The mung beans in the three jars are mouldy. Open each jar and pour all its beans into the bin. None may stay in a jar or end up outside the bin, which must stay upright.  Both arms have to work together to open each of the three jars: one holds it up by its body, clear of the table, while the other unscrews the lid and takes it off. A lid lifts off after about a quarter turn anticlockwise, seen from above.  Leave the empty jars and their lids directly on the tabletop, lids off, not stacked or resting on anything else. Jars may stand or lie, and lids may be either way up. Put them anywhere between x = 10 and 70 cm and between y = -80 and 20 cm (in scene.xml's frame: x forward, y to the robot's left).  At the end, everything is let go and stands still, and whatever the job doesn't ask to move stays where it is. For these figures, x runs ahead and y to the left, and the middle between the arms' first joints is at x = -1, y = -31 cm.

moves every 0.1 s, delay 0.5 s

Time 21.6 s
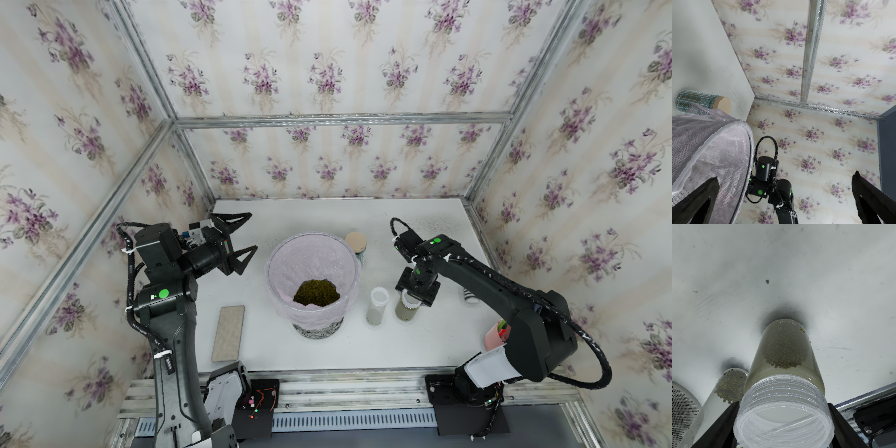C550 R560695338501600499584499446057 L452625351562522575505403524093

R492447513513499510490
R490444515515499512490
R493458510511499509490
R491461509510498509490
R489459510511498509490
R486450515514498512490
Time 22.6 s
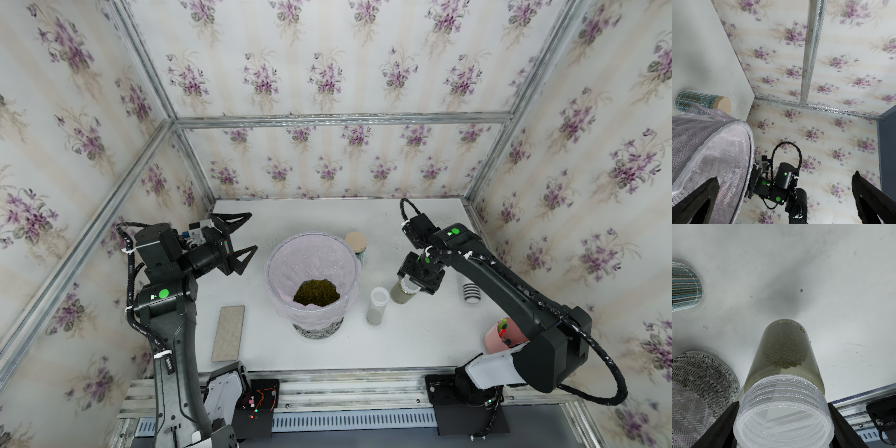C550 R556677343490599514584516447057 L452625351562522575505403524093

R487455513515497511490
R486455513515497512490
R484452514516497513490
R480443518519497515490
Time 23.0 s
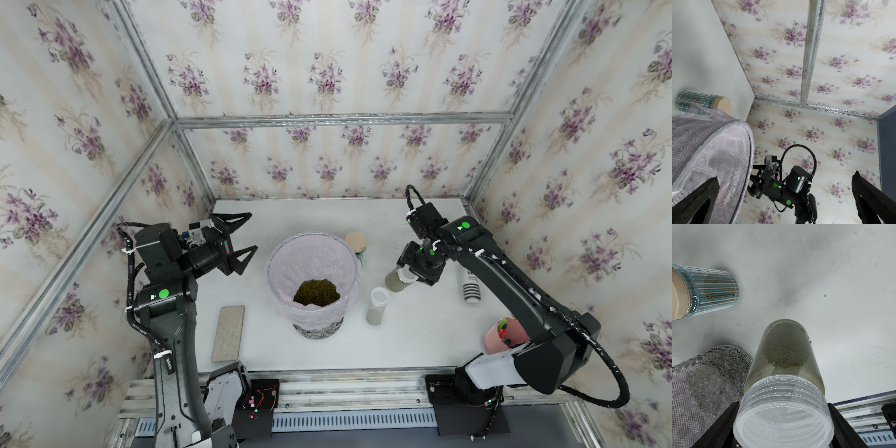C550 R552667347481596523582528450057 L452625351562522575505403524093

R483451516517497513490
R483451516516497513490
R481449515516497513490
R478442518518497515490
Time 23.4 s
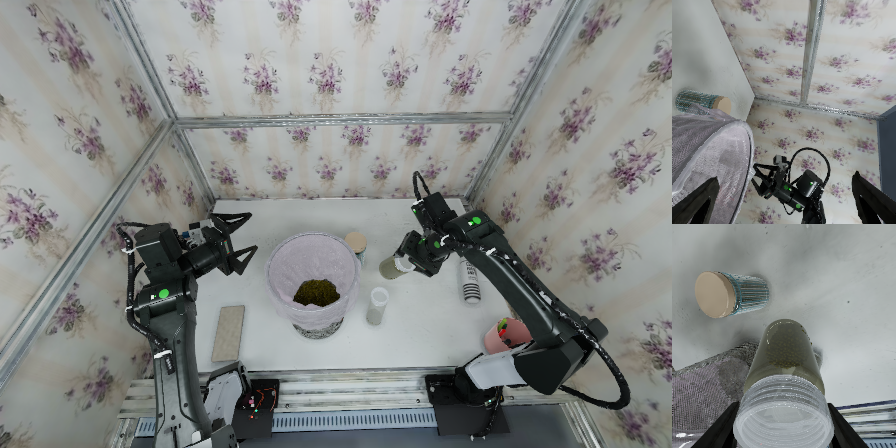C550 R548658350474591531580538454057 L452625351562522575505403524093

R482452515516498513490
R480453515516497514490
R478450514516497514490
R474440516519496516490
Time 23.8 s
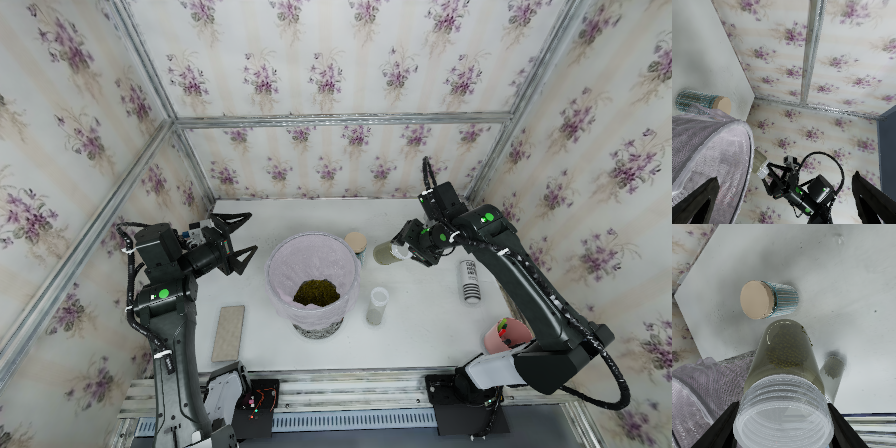C550 R545647354465585540577550460057 L452625351562522575505403524093

R477447514517496515490
R476447510517496515490
R472446508516495516490
R467439508518494518490
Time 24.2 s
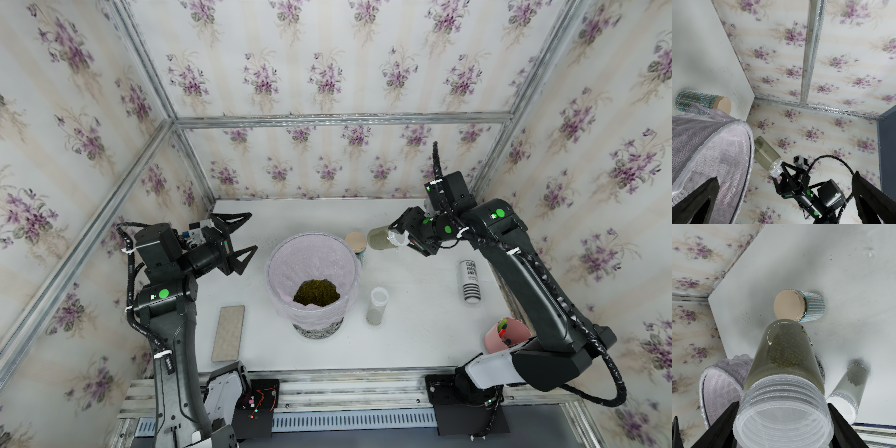C550 R541638357458578547573560467057 L452625351562522575505403524093

R474446507516495516490
R471450501515494515490
R465452495514492515490
R457449490514490516490
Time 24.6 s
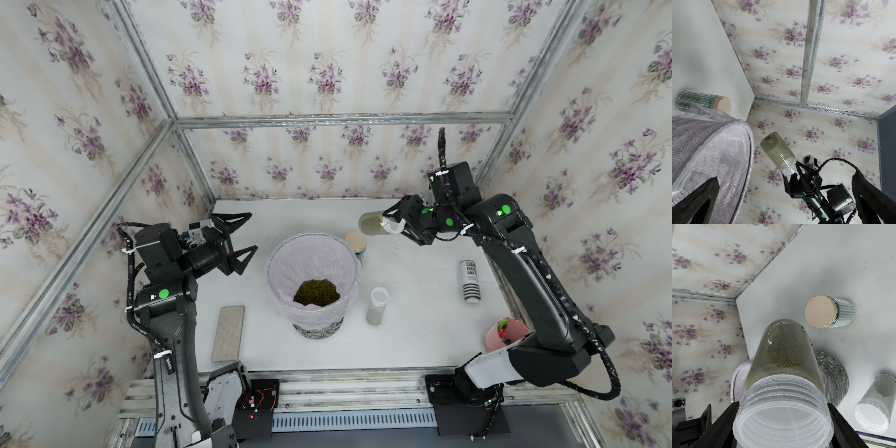C550 R534627360448567553567570476057 L452625351562522575505403524093

R466453493513493515490
R467457491512493515490
R466460487511492515490
R459461483511490515490
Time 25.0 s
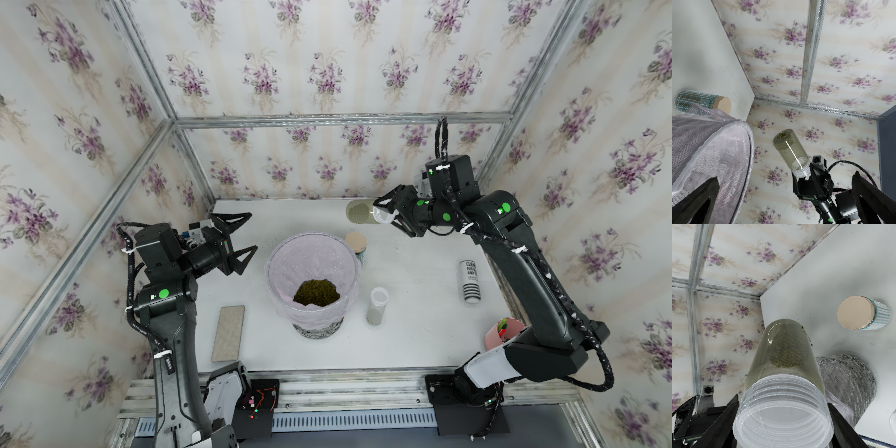C550 R525620359439559553562577486057 L452625351562522575505403524093

R467464487510492514490
R466467487509493513490
R464469485508493513490
R459470480508491514490
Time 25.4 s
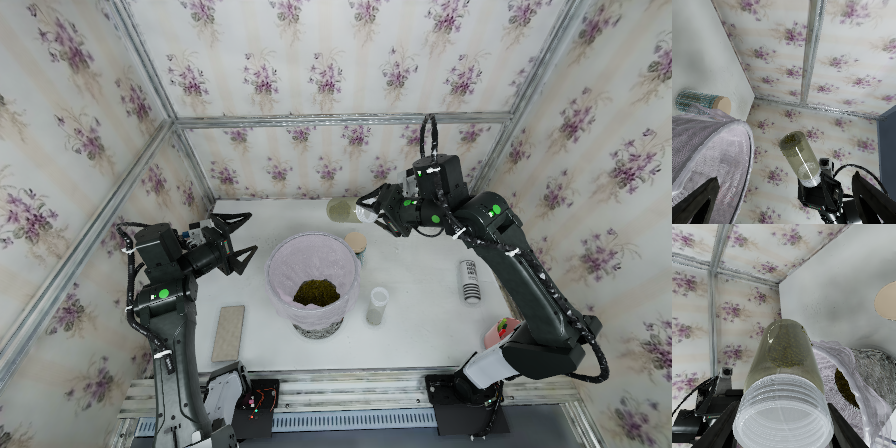C550 R516616355432553551558581492057 L452625351562522575505403524093

R458470479508491514490
R460471480507491515490
R471472488507495513490
R476473492506496512490 L503496495499501497500
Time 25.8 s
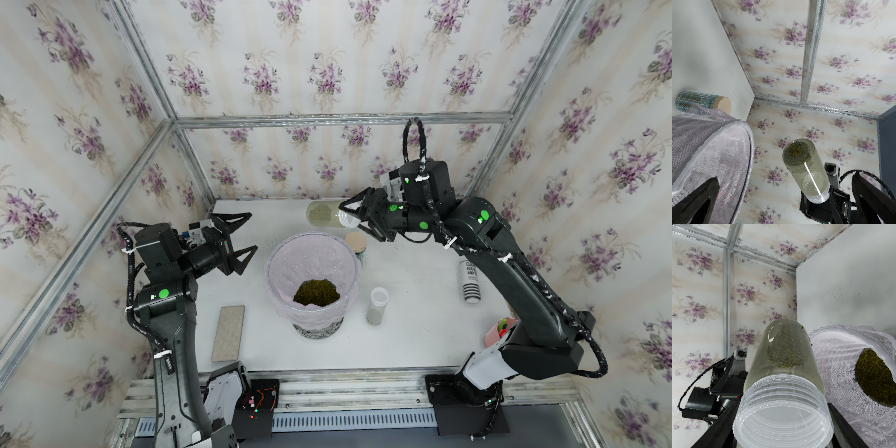C550 R505613349425549544554584499057 L452625351562522575505403524093

R478473493506497512490 L506492489498501494500
R484473495506498512490 L511485480496502490500
R489471497507499511490 L515479472494502487500
R495471501507500511490 L516477470494502485500
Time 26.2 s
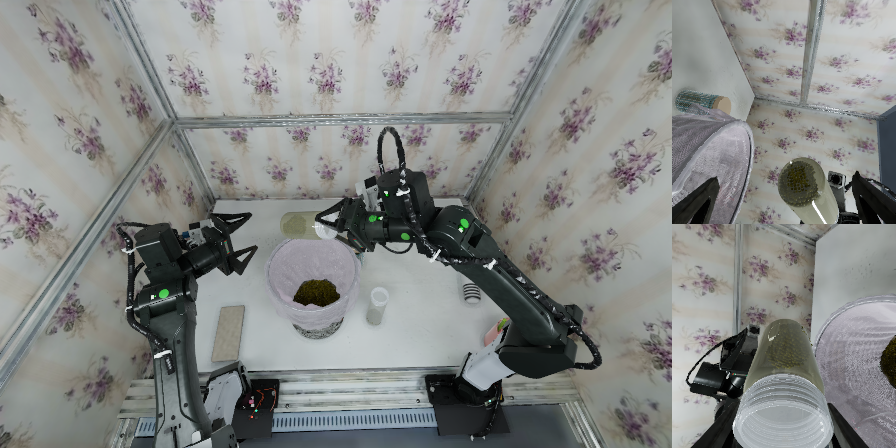C550 R493613341418544536549587505057 L452625351562522575505403524093

R497471502507500510490 L514480473493502485500
R497472501506500510490 L510488481493502488500
R497472501506500509490 L508490485493502489500
R497473501506500509490 L507493488493502490500
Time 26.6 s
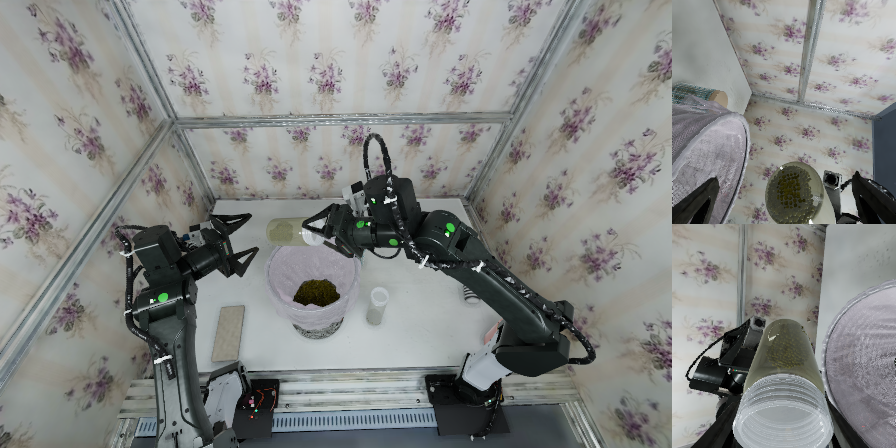C550 R488613339416543533547588507057 L454621346564519574498403526093

R497472501506500509490 L507493487494502491500
R498472501506500510490 L506493489496501494500
R498474501506500509490 L505494490497501495500
R498477501505500508490 L505495491497501495500
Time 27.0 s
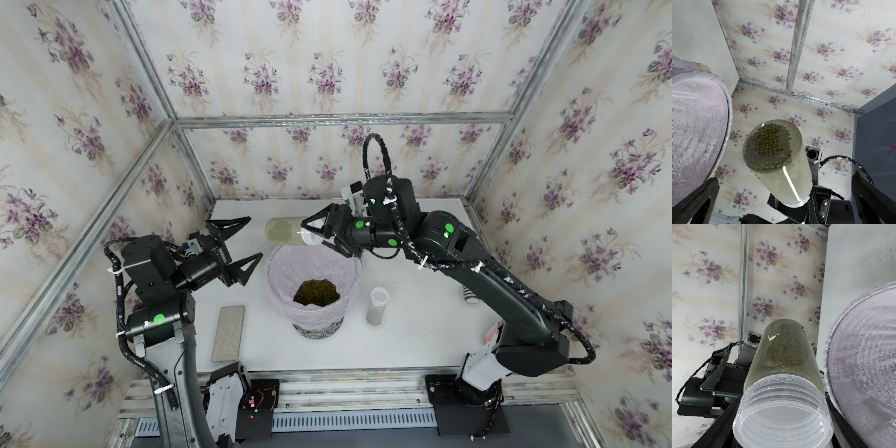C550 R488613339416543533547588507057 L457616340567515573489405529093

R498480501505500507490 L505495490497501495500
R498481501504500507490 L504495491497501495500
R498483501504500506490 L504495491497501495500
R498484501504500505490 L504495491497501496500
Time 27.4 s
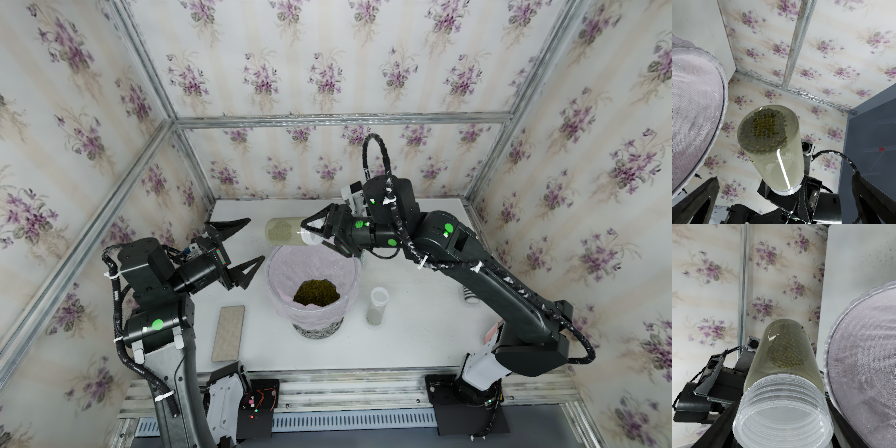C550 R488613339416543533547588507057 L458614337568513572484407532093

R498484501504500506490 L504496493498501497500
R498483501504500506490 L503497495499501497500
R498482501504500506490 L502499496
R498480501504500507490 L502499497
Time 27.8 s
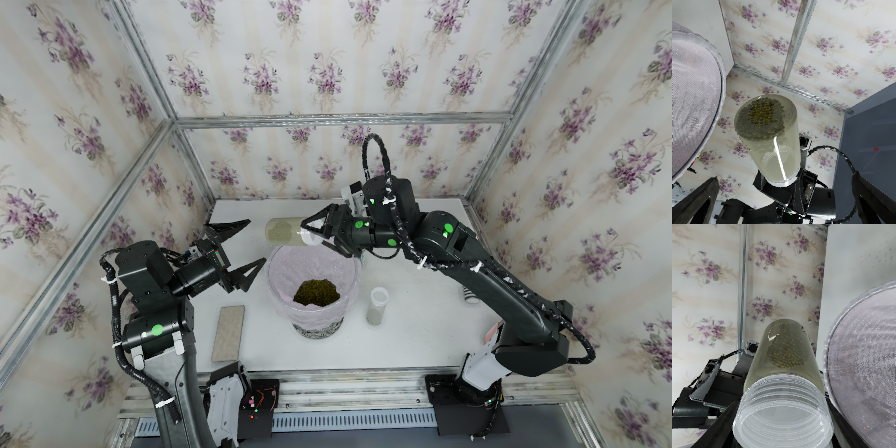C550 R488614339416543533547588507057 L459613335569512572481408534093

R498480501505500507490
R498479501505500507490
R498479501505500507490
R498479501505500507490
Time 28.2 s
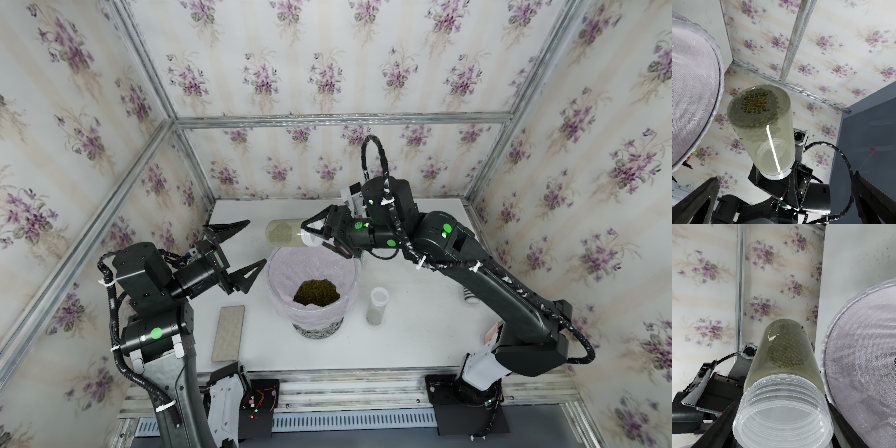C550 R488615339416544533548587506057 L460612333569512571479409535093

R498479501505500507490
R498479501505500507490
R498479501505500507490 L500503501
R498481501504500506490 L500503501
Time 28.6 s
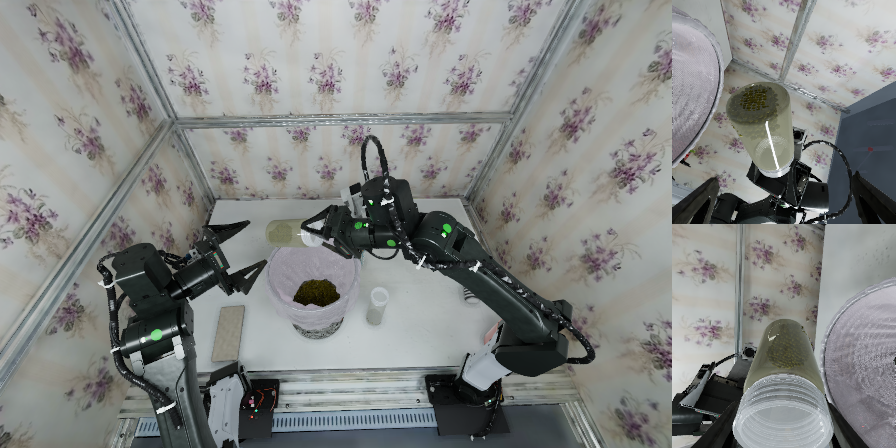C550 R488615339416544533548587506057 L460612333570511571479409536093

R499484500503500505490
R500487499502500504490
R501490499502500503490
R501491499
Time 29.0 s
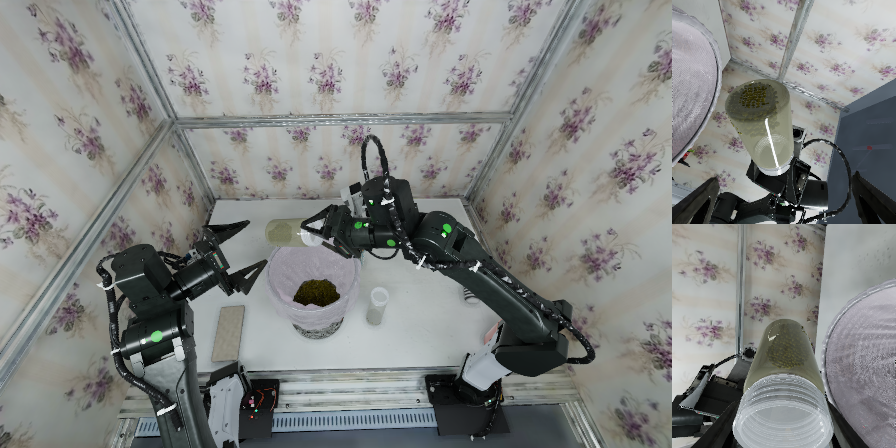C550 R488614339416542533547588507057 L460612333570511571478409535093

R501492499
R502492499
R502492498
R502493498
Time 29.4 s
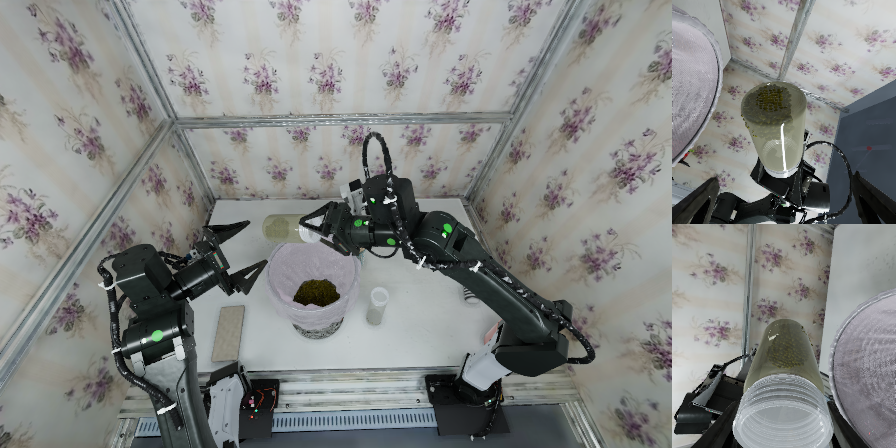C550 R487612340415540534545589508057 L460612333570511571478409535093

R502493498
R502493499
R502493499
R502493498
R502493498
R502493498
R502493498
R501496499501500501490 L505502505
R500500500500500500490 L510504510
L515506518
L515504525500496500500
L514501529500493500500
L510499532500491499500
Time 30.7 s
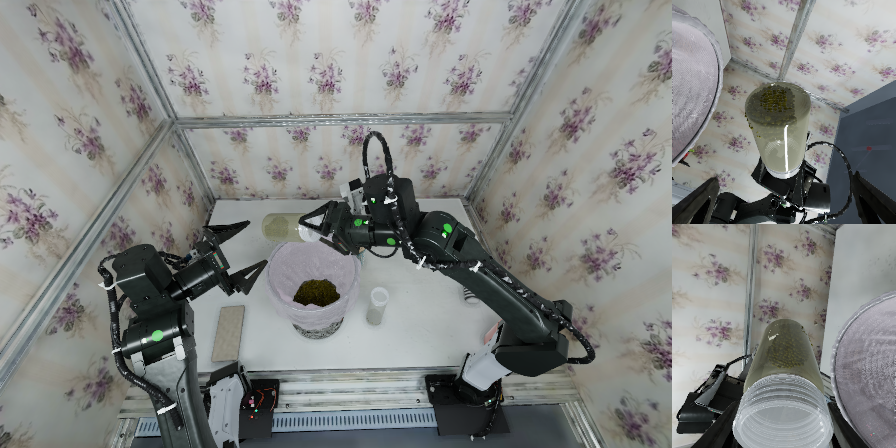C550 R487611340414539534544589509057 L460613333570511571478409536093

L504500531500490499500
L501500528501491499500
L501498523501492499500
L502497519501494499500
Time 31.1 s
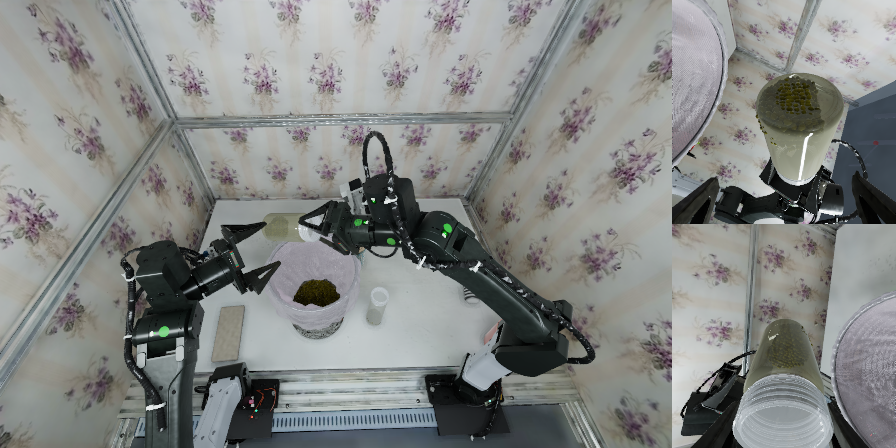C550 R487611340414539534544589509057 L469615336575512565481410538093

L502497515501495499500
L501497514501496499500
L502497513501496499500
L503498513501497499500
